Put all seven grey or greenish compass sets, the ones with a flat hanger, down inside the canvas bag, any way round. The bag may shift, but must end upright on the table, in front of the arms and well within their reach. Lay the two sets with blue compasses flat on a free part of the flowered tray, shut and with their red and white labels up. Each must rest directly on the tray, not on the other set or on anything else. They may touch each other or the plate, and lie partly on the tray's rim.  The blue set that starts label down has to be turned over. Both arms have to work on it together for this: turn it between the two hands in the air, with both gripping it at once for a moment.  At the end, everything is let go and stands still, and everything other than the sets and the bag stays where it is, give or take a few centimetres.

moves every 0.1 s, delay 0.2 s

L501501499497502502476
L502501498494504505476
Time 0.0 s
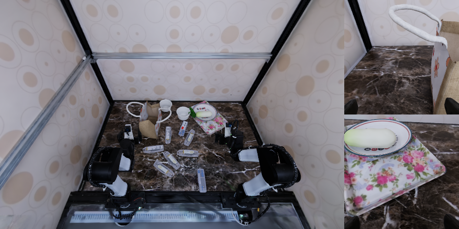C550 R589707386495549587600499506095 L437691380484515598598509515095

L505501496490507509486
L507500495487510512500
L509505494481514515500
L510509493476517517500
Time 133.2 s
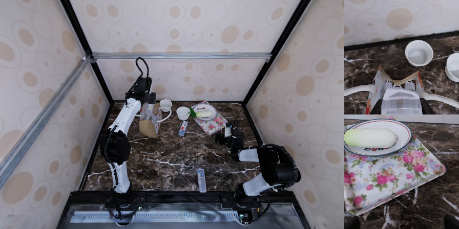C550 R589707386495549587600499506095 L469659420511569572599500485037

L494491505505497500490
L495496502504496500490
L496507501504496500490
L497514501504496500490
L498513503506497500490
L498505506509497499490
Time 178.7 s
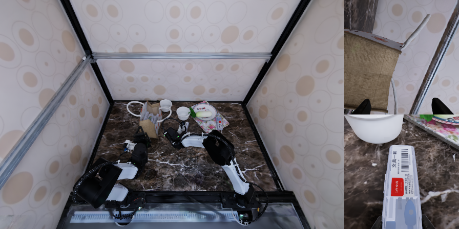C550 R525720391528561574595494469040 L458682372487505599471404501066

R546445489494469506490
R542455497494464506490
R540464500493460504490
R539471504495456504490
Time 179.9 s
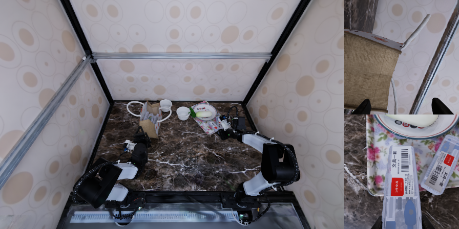C550 R584707386471576558590502543040 L458682372487505599471404501066

R484480512511490505490
R486480511510492505490
R488482509508494505490
R488483508507494505490
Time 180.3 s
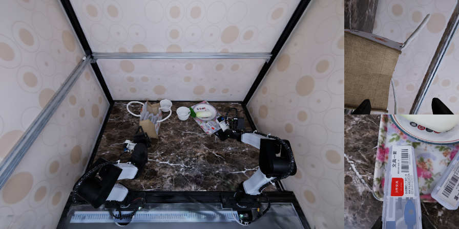C550 R581709388463574557585502553040 L458682372487505599471404501066

R489484507507494505490
R489484507506494504490
R489484507506495504490
R490484507506495504490
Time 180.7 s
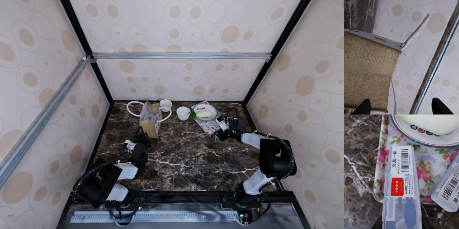C550 R581709388463573557585501553040 L458682372487505599471404501066

R490484507506495504490
R490484507506495504490
R489484507506495504490
R490484507506495504490
R490484507506495504490
R490484507506495504490
R490484507506495504490
R490484507506495504490
R491485507506496504490
R492486507505497503490
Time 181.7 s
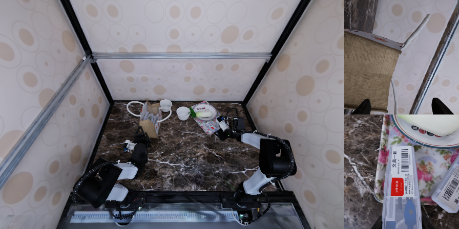C550 R580709388462573557584502554040 L458682372487505599471404501066

R495488506505498502490
R496489505504498501490
R497490505504499501490
R497491504503499501490
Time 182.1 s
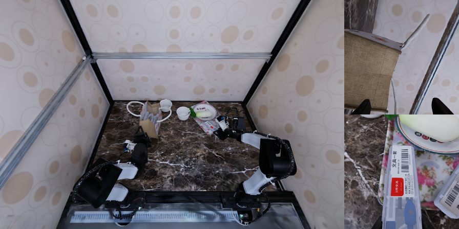C550 R579708389459570558583503556040 L458682372487505599471404501066

R497491504503499501490
R497491504
R498491504
R497496505
R496501507
R495508509
R494515508
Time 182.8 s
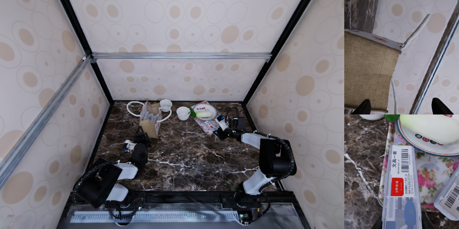C550 R579707389458569559582502557040 L458682372487505599471404501066

R494512506
R495510505
R496509504
R497511503
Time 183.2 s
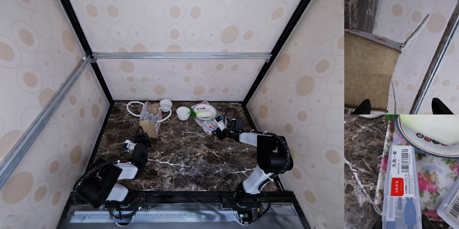C550 R578711391457569559582502557040 L458682372487505599471404501066

R497512502
R498509501
R497509501
R497509501
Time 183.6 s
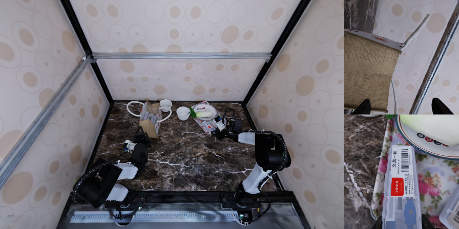C550 R577714393457568559581501558040 L458682372487505599471404501066

R497511500
R498509499
R499506499
R500504499
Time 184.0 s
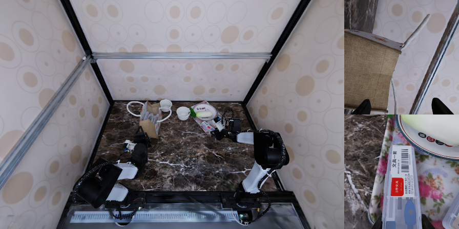C550 R576715393457568559581500559040 L458682372487505599471404501066

R500503499
R500504498
R500504498
R500504498
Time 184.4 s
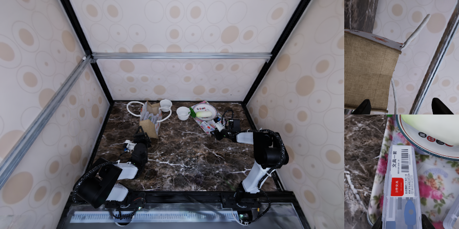C550 R576716394457567560581500559040 L458682372487505599471404501066

R500504498
R500504498
R500504498
R500504498
R500504498
R500502499
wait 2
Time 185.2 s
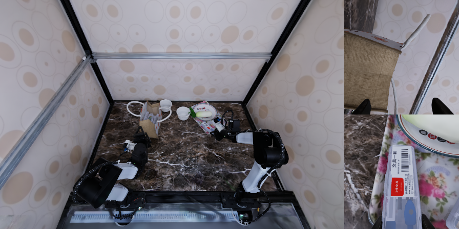C550 R576717393457568559582502558040 L458682372487505599471404501066

hold
R501500501500500499516
R501500500500499499516
R500500500500499499513
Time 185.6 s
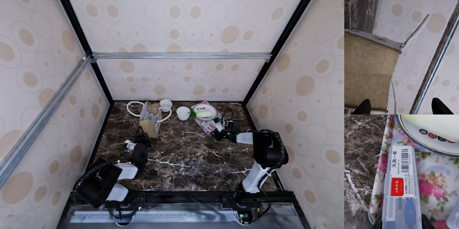C550 R576717393457568559582502557042 L458682372487505599471404501066

hold
hold
hold
hold
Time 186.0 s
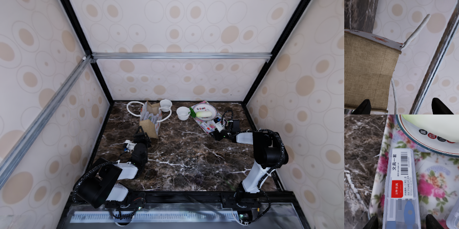C550 R576717393457568559582502558054 L458682372487505599471404501066

hold
R502496497
R504492495
R508480489
R512468484
R513454478
R513450473501501501500
R508459470
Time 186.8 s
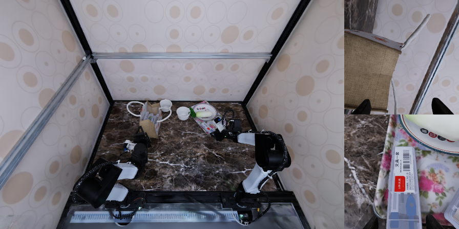C550 R577712391458569559581501558054 L458682372487505599471404501066

R504468469497500502500
R502481474495500502500
R502488479495500502500
R501494485496500502500
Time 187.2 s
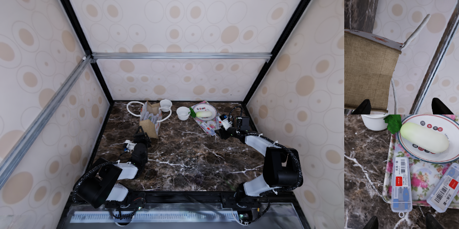C550 R580698385459567562582498557054 L458682372487505599471404501066

R501494490
R501493494
R502491496
R502491497
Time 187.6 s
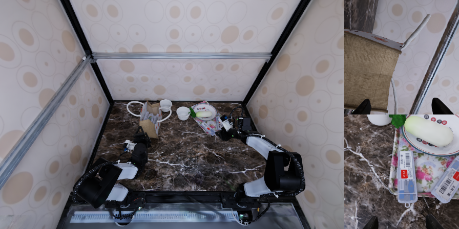C550 R580697382459569559582501557054 L458682372487505599471404501066

R501490497
R501490497
R501490497
R501490497
R501490497
R501490497
R501492498
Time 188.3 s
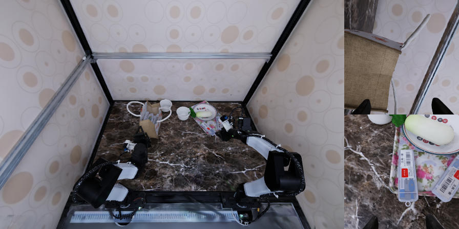C550 R580698381459570558582502557054 L458682372487505599471404501066

R500496498
hold
hold
hold
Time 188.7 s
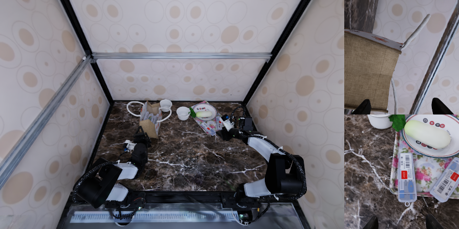C550 R580695381458568560582501557054 L458682372487505599471404501066

hold
hold
hold
hold
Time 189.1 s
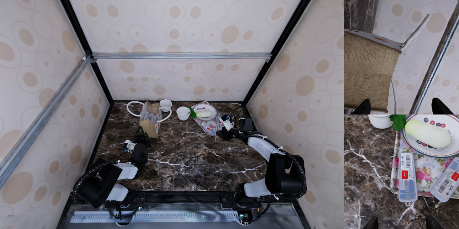C550 R580695381458568560582502557054 L458682372487505599471404501066

hold
hold
hold
hold
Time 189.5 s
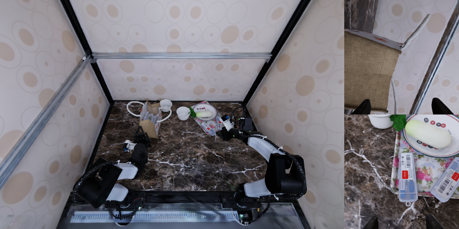C550 R580695381457568560582502557054 L458682372487505599471404501066

hold
hold
hold
hold
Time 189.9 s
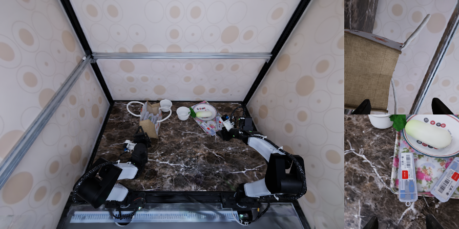C550 R580695381457568560582502557054 L458682372487505599471404501066

done
